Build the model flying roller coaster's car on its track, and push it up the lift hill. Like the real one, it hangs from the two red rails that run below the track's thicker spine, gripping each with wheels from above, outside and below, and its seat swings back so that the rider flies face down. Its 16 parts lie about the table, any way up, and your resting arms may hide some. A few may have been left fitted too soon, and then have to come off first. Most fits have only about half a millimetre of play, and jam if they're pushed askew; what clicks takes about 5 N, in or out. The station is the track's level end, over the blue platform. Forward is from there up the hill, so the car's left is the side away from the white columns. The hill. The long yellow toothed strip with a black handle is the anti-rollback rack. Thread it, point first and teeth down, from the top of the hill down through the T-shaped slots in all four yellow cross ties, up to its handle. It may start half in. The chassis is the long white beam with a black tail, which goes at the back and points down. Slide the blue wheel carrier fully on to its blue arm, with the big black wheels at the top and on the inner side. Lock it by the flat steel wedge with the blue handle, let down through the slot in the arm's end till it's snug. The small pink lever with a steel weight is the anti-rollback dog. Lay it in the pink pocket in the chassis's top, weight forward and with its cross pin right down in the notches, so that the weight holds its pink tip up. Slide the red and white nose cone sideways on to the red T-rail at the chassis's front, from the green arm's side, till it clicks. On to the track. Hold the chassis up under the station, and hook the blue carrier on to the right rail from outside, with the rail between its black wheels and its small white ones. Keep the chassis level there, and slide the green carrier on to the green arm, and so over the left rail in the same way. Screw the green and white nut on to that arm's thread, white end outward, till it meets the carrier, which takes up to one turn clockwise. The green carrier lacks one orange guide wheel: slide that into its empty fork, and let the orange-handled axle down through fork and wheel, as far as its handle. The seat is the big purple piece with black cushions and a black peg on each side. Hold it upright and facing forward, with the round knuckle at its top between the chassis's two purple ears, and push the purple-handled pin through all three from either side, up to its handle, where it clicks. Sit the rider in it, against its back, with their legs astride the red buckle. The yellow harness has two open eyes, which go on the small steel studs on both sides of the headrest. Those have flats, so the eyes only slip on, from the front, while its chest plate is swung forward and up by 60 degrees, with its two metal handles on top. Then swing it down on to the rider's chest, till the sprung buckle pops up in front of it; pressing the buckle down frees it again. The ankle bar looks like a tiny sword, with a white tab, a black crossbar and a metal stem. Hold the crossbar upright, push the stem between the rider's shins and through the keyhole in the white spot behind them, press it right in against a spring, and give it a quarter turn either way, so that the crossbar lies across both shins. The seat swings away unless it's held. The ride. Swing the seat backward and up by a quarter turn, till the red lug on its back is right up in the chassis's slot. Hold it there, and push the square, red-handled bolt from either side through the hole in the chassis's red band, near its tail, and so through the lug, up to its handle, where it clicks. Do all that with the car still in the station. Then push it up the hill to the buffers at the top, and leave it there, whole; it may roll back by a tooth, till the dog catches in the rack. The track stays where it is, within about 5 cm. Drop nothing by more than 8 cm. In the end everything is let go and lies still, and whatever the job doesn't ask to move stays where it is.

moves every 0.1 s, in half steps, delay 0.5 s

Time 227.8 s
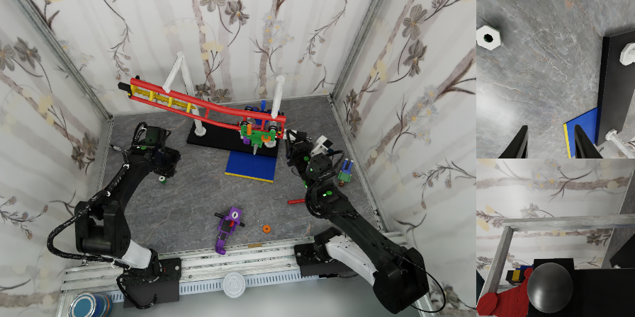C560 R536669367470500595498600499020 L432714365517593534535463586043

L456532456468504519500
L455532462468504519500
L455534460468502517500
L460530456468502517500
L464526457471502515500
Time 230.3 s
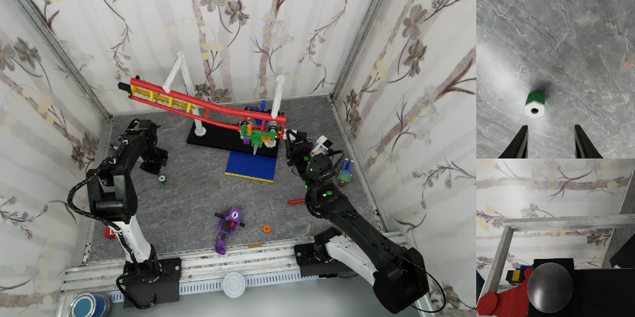C560 R536669367470500595498600499020 L414728364502600503541496591043

L499504486
L499504486
L499504486
L499504486
L499504486
L499504488
L499504490
L499504492
L501504492
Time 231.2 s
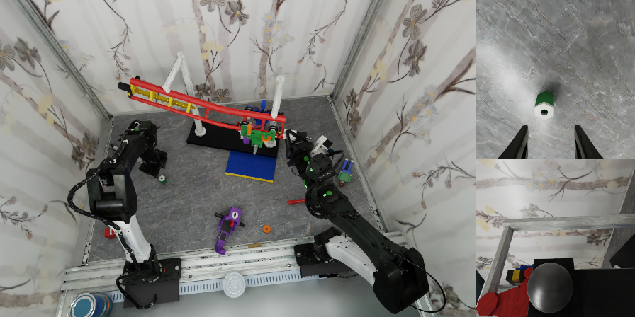C560 R536669367470500595498600499020 L414728363501600501541499591043

L501502494
L500502496
L500500496
L501518494498502502500
L501534492
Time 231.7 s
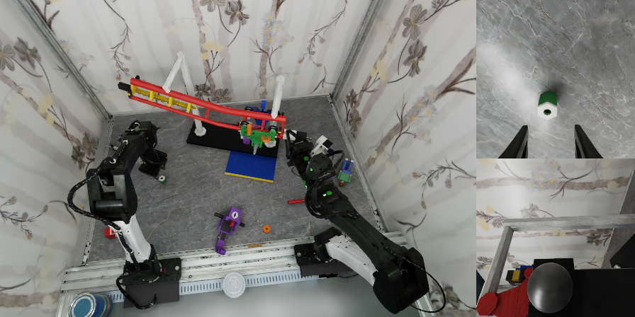C560 R536669367470500595498600499020 L413728362501600500541500591043

L503542492500504500500
L504532500
L503528510504504500500
L503524514506502501500
L503528512
L503522508
L503522510
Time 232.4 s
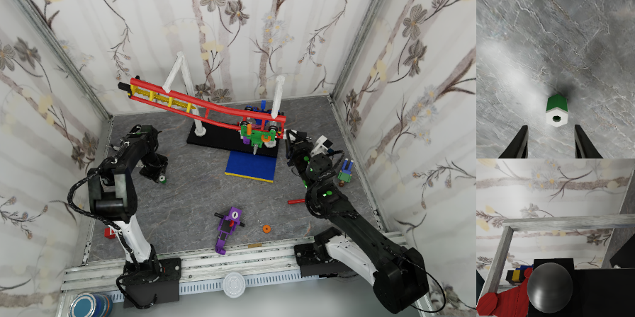C560 R536669367470500595498600499020 L413733359500600497542503591043

L503520510
L503524506
L503524506
L503518506
L503512508
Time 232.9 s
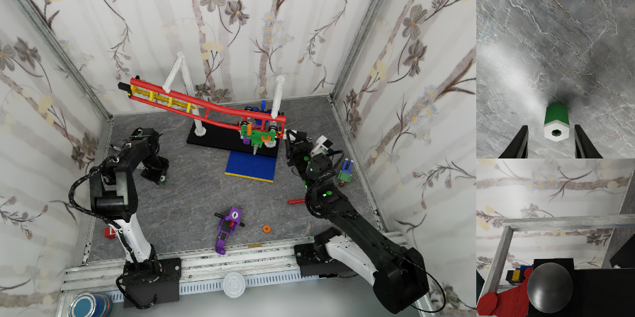C560 R536669367470500595498600499020 L413736360500600498542502591043

L503508508
L503508506
L503508506
L504508504
L504508504
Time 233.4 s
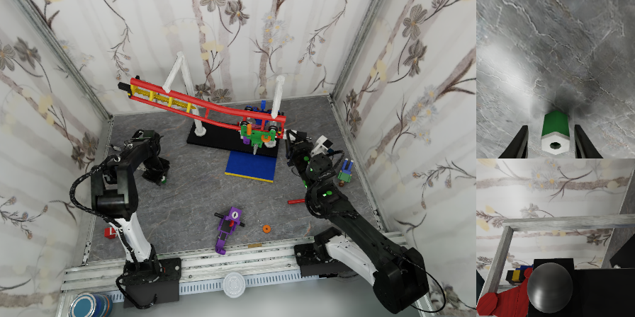C560 R536669367470500595498600499020 L413739360500600498542502591043

L504508504
L504508504
L504508504
L504508504
L504506502
L504504502
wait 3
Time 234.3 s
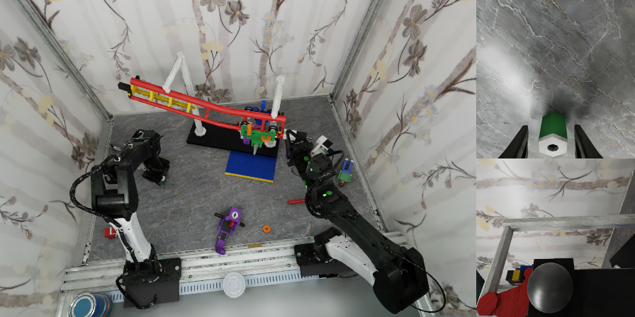C560 R536669367470500595498600499020 L413739360500600499542501591043

hold
L502500500500500500494
L504500498500500500494
L504500498500500500491
L506500499500500500494
L506498499500500500475
L506498501500500500477
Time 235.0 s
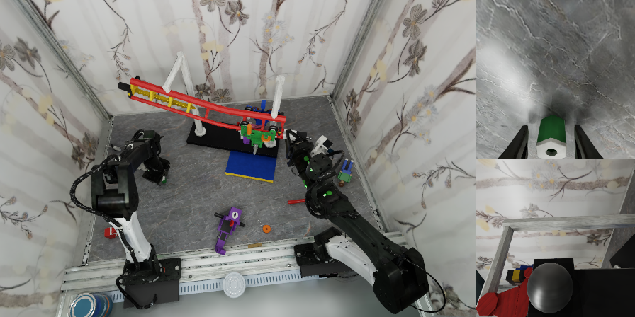C560 R536669367470500595498600499020 L413740360500600499542501591041

L506498501500500500486
L506498501500500500486
L504498500500500500486
L504480500
L504464500
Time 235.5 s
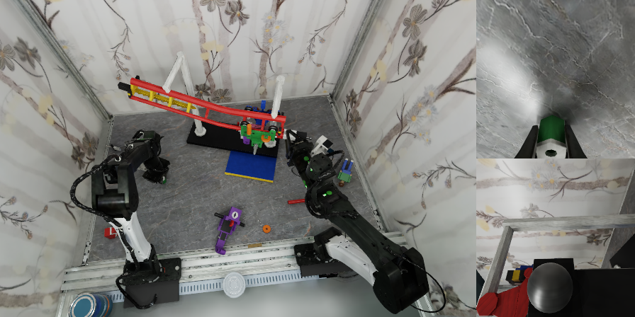C560 R536669367470500595498600499020 L413740360500600499542501591024

L504446500
L502430504
L504438504
L502450502
L502460500
L502464504506500499490
L503464506508500499490
L503464508508500499490
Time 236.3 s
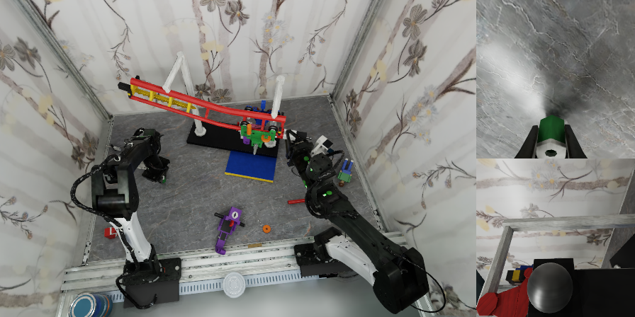C560 R536669367470500595498600499020 L414736360500600497543503590024

L503464508508500499490
L503464508508500499490
L503464508508500499490
L503466508508500499490
L503468510508500499490
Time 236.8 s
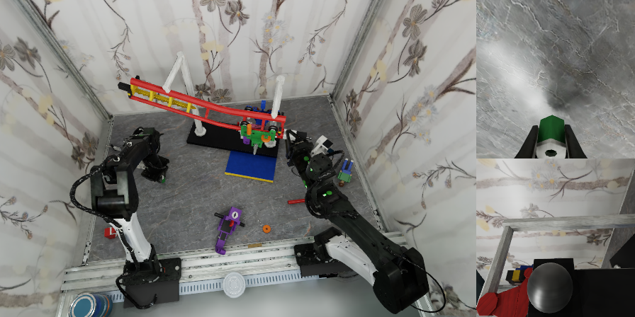C560 R536669367470500595498600499020 L414735359500600495543504590024

L503478508
L502490504
L502494502
L502494502
L502494502
L502494502
L502494502
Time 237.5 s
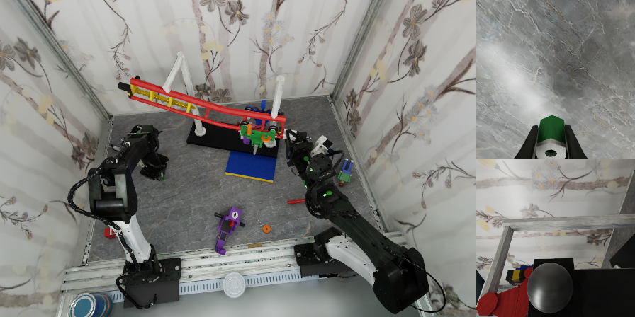C560 R536669367470500595498600499020 L414732360500600498543502590024

L502494502
L502494502
L502494502
L502494502
L502496502
L502498502
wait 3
L537474487510502495490
L573446472521502492490
L602428459535502489490
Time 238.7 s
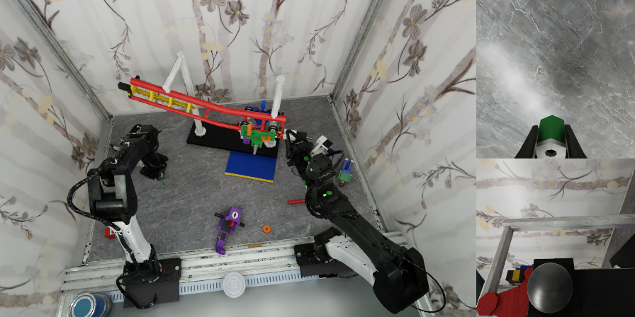C560 R536669367470500595498600499020 L414731360500600499543501590024

L612426458543500486490
L599442467548492484490
L590456480548488484490
L583464491550484484490
L578464499552482484490
L570464506554478485490
L565460512554476483490
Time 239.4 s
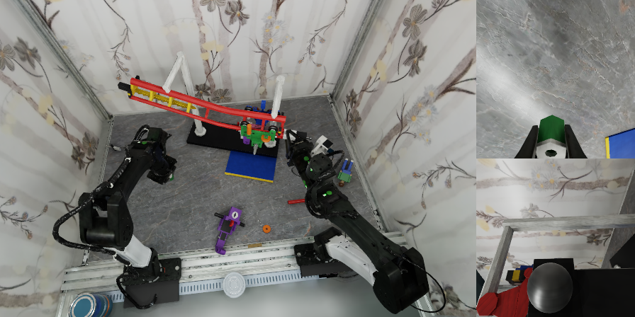C560 R536669367470500595498600499020 L429717352505598517547482586024

L563458516556476481490
L563456516556474479490
L563454516556474477490
L563450518557472473490
L565446518557472471490
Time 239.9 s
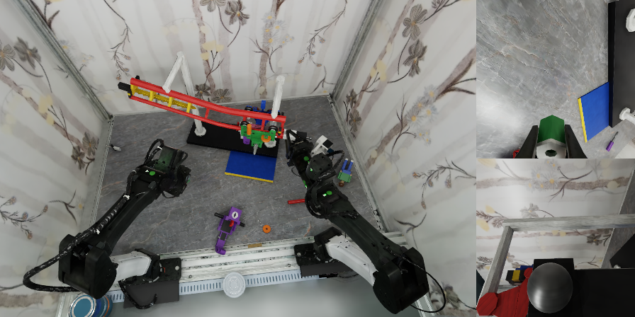C560 R536669367470500595498600499020 L449706345515586548541450576024

L565442516555472467490
L567436514555472463490
L567430514554472459490
L571428510552474454490
L576430509548474452490
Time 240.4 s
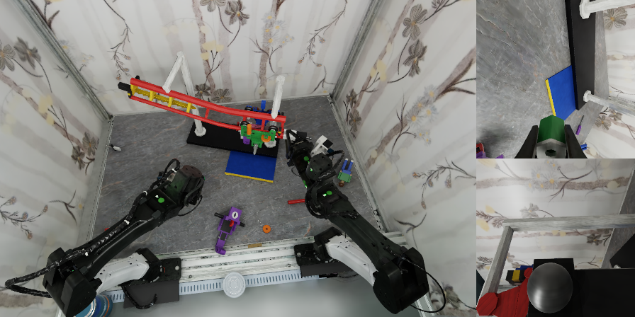C560 R536669367470500595498600499020 L462700342521568570531428562024

L580426501545476450490
L583420497541478445490
L589406494537478441490
L595390492536478435490
L582394503529480440490
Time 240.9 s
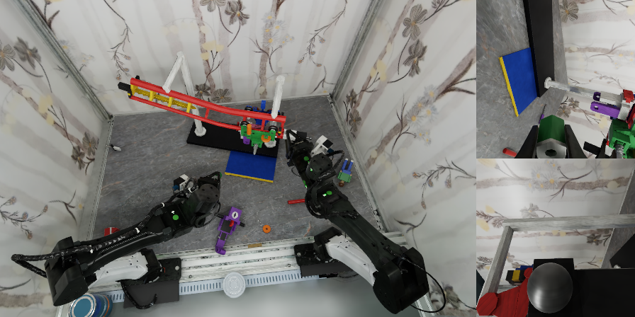C560 R536669367470500595498600499020 L480688340527538589509407537024

L561414513521482448490
L528446523513484465490
L512470523508488477490
L504488522505492484490
L506498523503494490490
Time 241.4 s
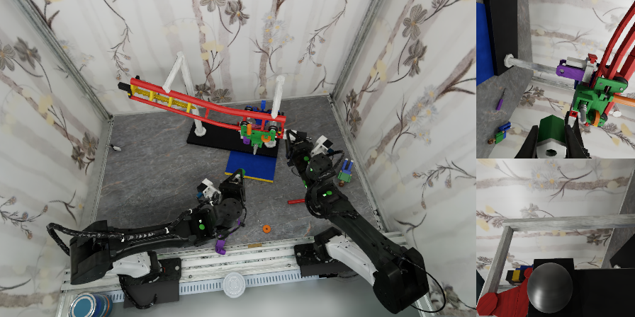C560 R536669367470500595498600499020 L499677337528515595486403519024

L506500529503496492490
L506498525503496492490
L506500519503498492490
L509500511503498492490
L509500511503500492490
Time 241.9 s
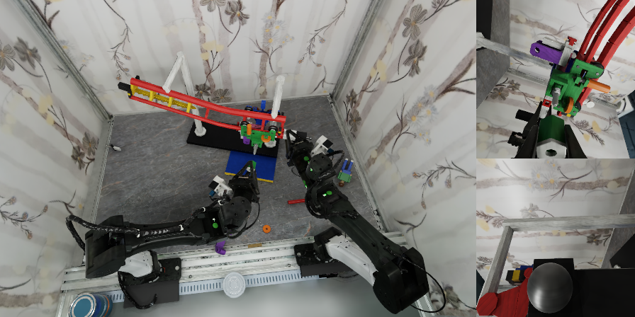C560 R536669367470500595498600499020 L505668339525505597470405512024

L509500511503500492490
L509500509503500492490
L509500509503500492490
L509500509503500492490
L509502509503498494490
L509502511503498494490
L507500509503500494490
L503496508503500494490
L503496506503500494490
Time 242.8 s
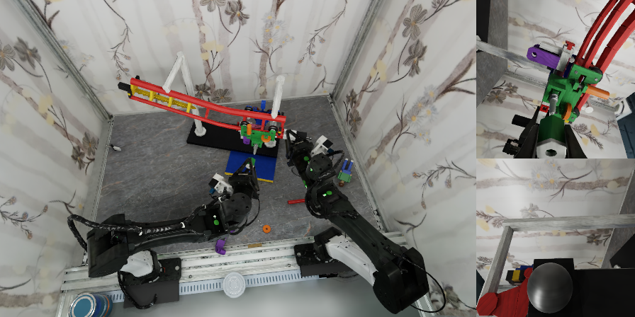C560 R536669367470500595498600499020 L504668341523504597469405511024

L503496506503500494490
L503496506503500494490
L503496506
L503498506
L503498506
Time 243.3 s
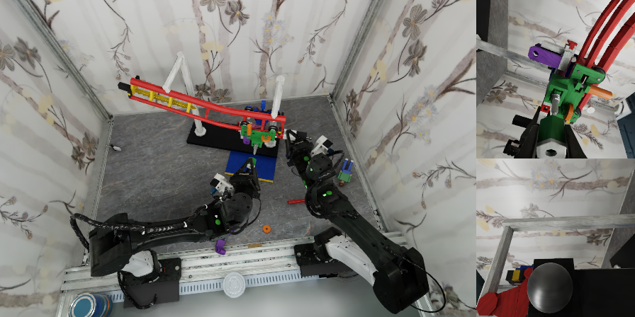C560 R536669367470500595498600499020 L505668341523504597469406511024

L504500504
L504502502
L504502502
L504504504
L504504504
L504504502
L504504502
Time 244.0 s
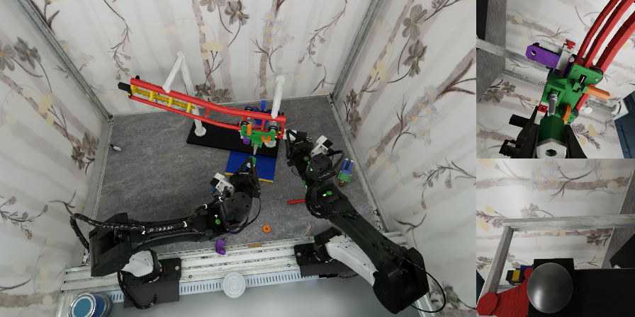C560 R536669367470500595498600499020 L505668342523503597467406511024

L504504502
L505504508
L507506515504500498490
L508504519
L508500521
L507498515
L507494515
L509494517
L509496517
L508498519
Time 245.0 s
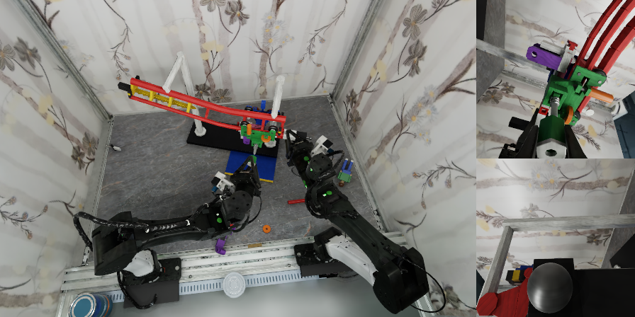C560 R536669367470500595498600499020 L505669344523502597467406510024

L508500519
L506498519
L506498519
L504498520
L504498520
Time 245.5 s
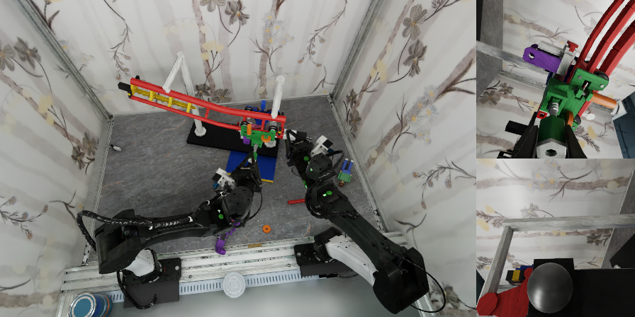C560 R536669367470500595498600499020 L506668347523502597466406509024

L504500520
L504502520
L504500518
L504500520
L504502522
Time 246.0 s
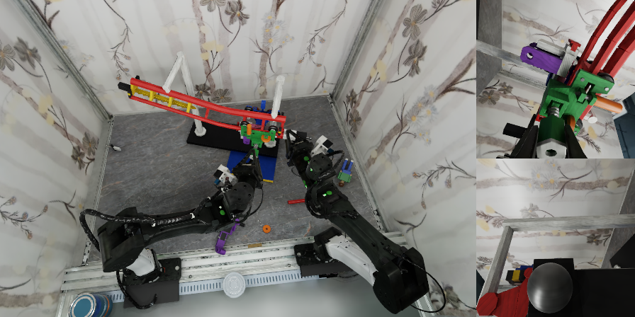C560 R536669367470500595498600499020 L507668350524501597466406510024

L502502520
L501502516
R496502500 L500500500
R496502500
R496500500
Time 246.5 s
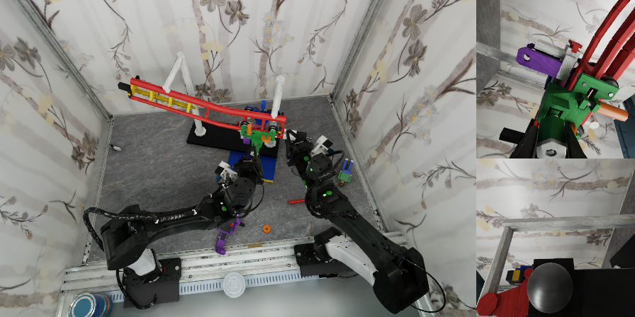C560 R537669367471500596498600499020 L508668353524501597466407510024

R496502500
R496502500 L500500504
R496500500 L501500506
R496500500 L501500506509500537490
R496500500 L499498506518500572490
R496502500 L499498506525500603490
R496500500 L499496506530498619490
R496500500 L501496506531498627490
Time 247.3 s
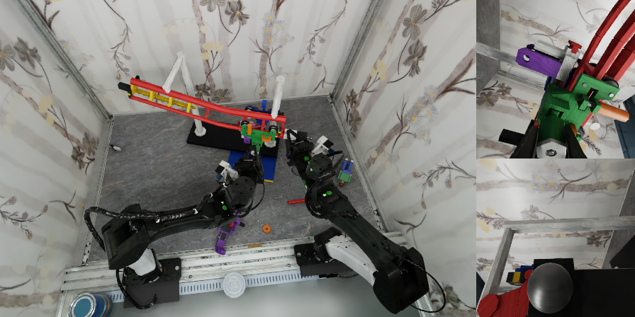C560 R537669367472500596498600499020 L508668353524501597466406510024

L501496506533498631490
L502494504533498631490
L502494504532498633490
L502494504532498633490
L504492502532498633490
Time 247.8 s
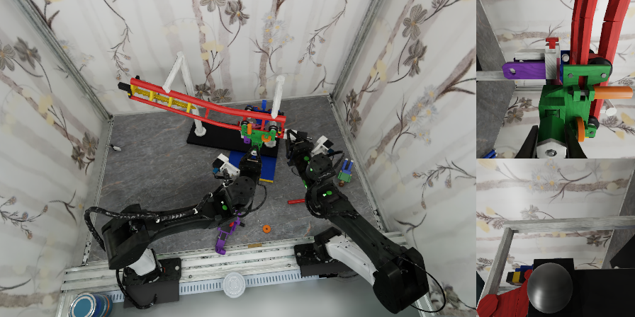C560 R537669367471500596498600499020 L508668353524501597511401498024

L504494502534498634490
L504494502534498634490
L506492505526500597490
L505492507517500558490
L508494505518500564490
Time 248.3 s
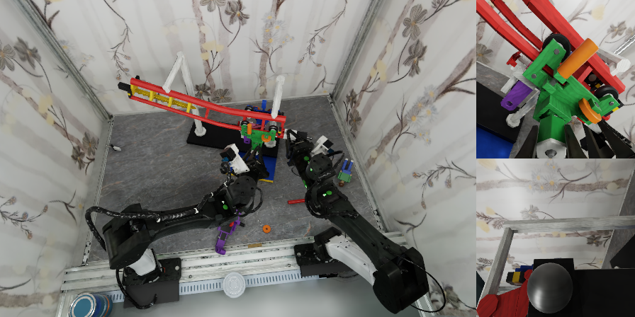C560 R537669367471500596498600499020 L509668353524501597582447481024

L508494505523500586490
L508494505529500607490
L510494503532500619490
L510494503531502625490
L510494503533502627490
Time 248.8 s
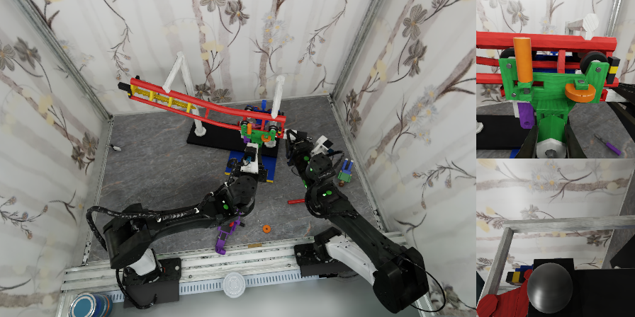C560 R537669367471500596498600499020 L509668354523501597597505477024

L510496503533502627490
L510498501533502629490
L510498501533502629490
L510498501533502629490
L510500501533504629490
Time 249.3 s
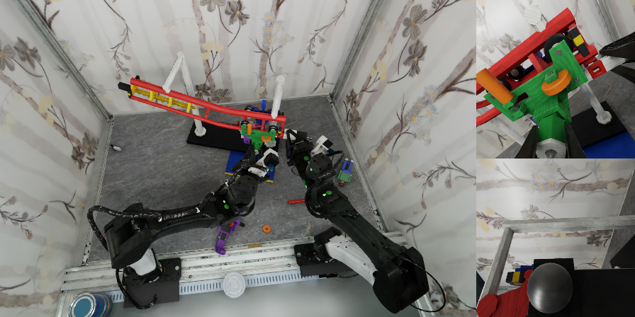C560 R537669367471500596498600499020 L509668354523501597574564482024

L510500501533504629490
L510500501524504592490
L510500499515504556490
L510500499508504525490
L510500499505504510490
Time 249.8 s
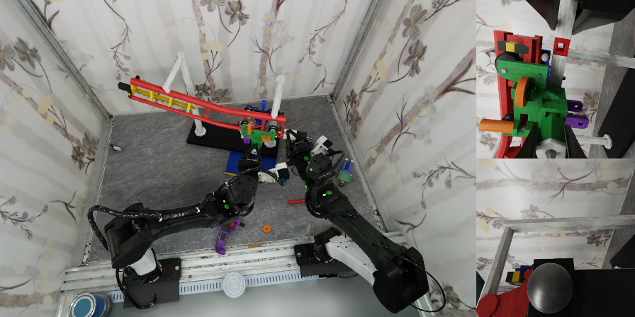C560 R536669367471500596498600499020 L509669354523501597496600499024

L510500499504506502490
L510500499
L510500499500506496490
L510500499501506494490
L510500499501506494490
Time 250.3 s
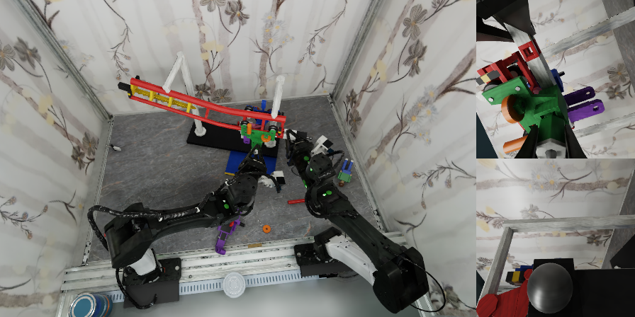C560 R536669367471500596498600499020 L509669354522502597457590508024

L510500499501506494490
L510500499501506494490
L510500499501506494490
L510500499501506494490
L510500499501506494490
L510500499501504494490
L508500499501504494490
L508500499500504496490
L508500499500504496490
L508500499500504496490
L502500498500504496518
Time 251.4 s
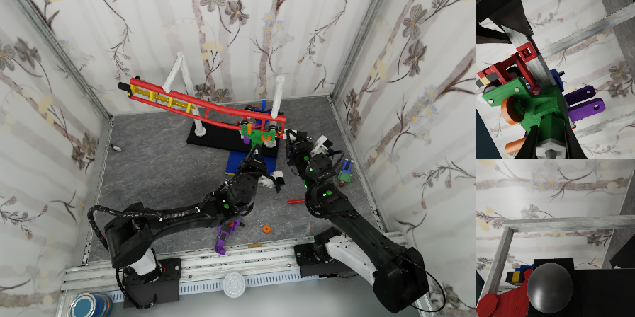C560 R537669367471500596498600499020 L509669354522501597456589509024

L496500500500504496518
L494500499492504459514
L486506501481500422500
L484508501471496391500
L482508500465496374500
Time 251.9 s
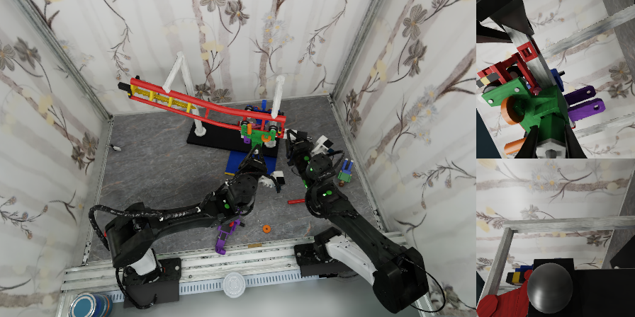C560 R537669367471500596498600499020 L509669354523501597457590509027

L482506500464496366500
L482506500462496362500
L482508500462494362500
L482508500462494360500
L484508501460494360500
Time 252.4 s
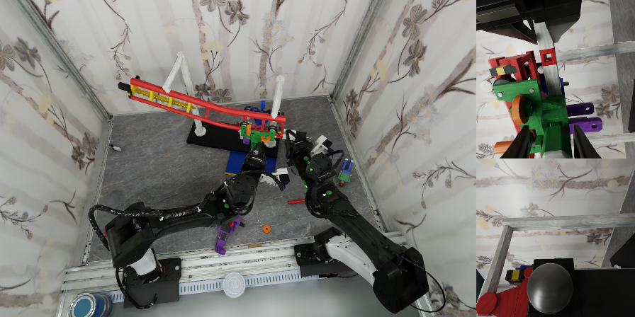C560 R536669367470500595498600499020 L511668354528500596498600501041

L484506501460494360500
L484508501460494360500
L486506501462494362500
L486506501471494401469
L486506501481492440469
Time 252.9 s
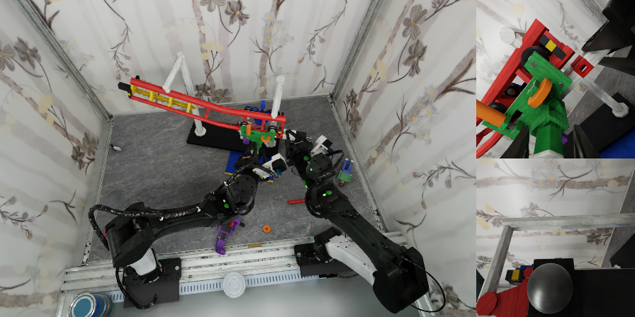C560 R536669367470500595498600499020 L511668354528499596572566480041

L494508495488498473483
L494508495493496489485
L494508495496496498485
L494508495496496502485
L494508495498496504490
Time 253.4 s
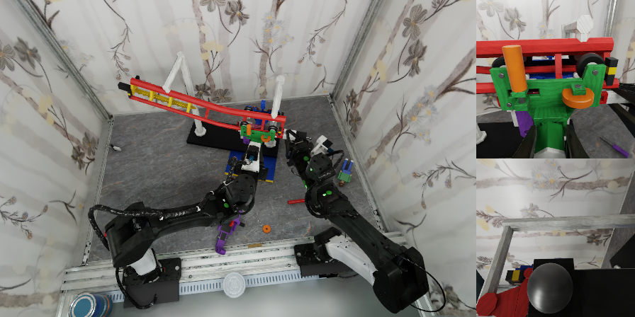C560 R536669367471500596498600499020 L509667355524498597597497476025

L494508495497496506490
L494508495497496506490
L494508495497496506490
L494508495497496506490
L494508495497496506490
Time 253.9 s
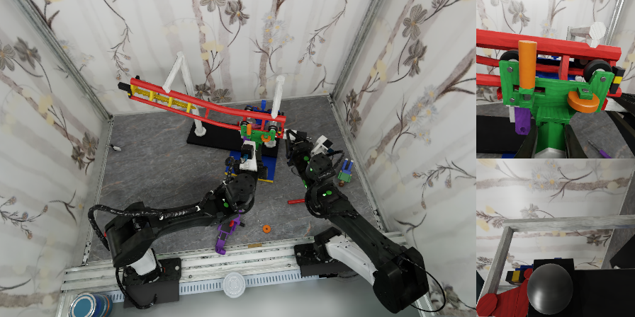C560 R536669367471500596498600499020 L509667355524498597596490476025

L494508495497496506490
L494508495497496506490
L494508495497496506490
L496506496497498506490
L496506498497498506490
L498506498
L498506498
L498506498
L498506498
L498506498
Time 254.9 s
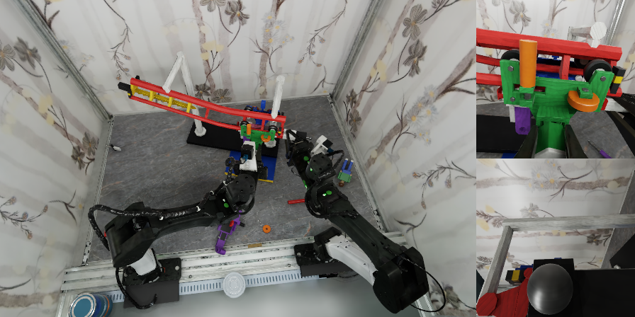C560 R536669367470500595498600499020 L509667355524498597597490476025

L498506498
L498506498
L498506498
L498506500
L500506500
L500506500
L500506500
L500506500
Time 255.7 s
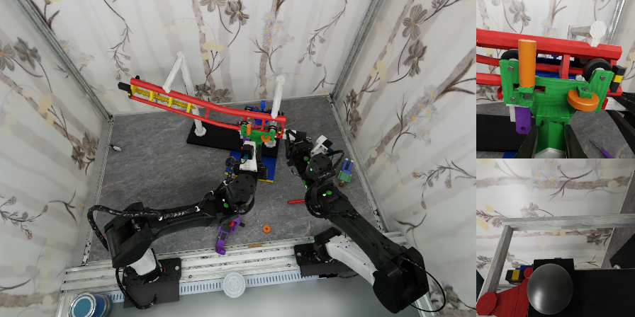C560 R536669367470500595498600499020 L509667355524499597597491476025

L500506500
L500506500504500524490
L500506500510500549490
L498506500516500568490
L498506500519498580490
L498506500521498584490
L498506500521498586490
L496506500521498586490
L496506500520498588490
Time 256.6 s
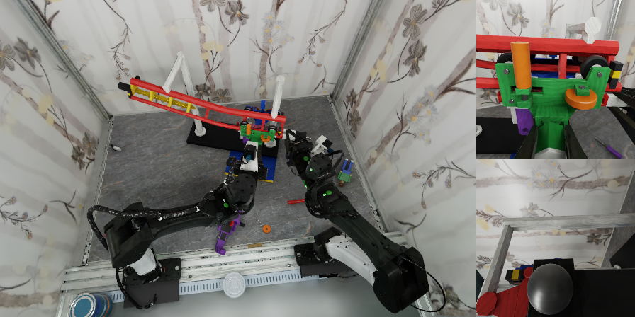C560 R536669367470500595498600499020 L509667355524500597597506476025

L496506500520498588490
L496506500522498588490
L494506499522496588490
L494506499523496586490
L494506499523496586490
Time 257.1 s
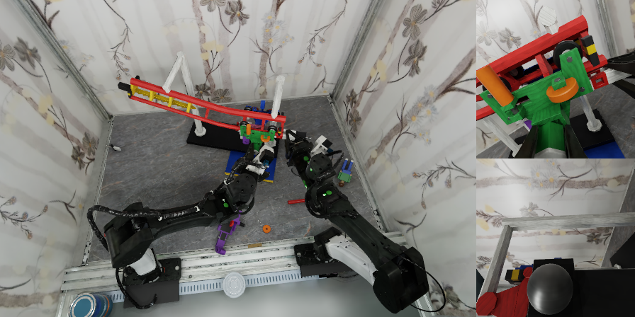C560 R536669367470500595498600499020 L510667355525500597582554479025

L492504499523496586490
L492504497523496586490
L492504497523496584490
L492502497523496584490
L492502497523496584490
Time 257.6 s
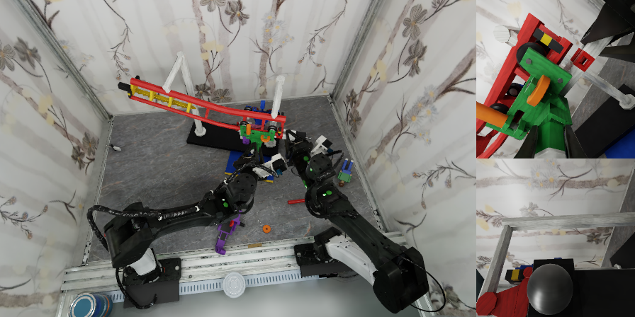C560 R536669367470500595498600499020 L510668355526501597548587487025

L492502497523496584490
L492500497523496582490
L492500497519498560490
L492500495513498537490
L492498495508498519490
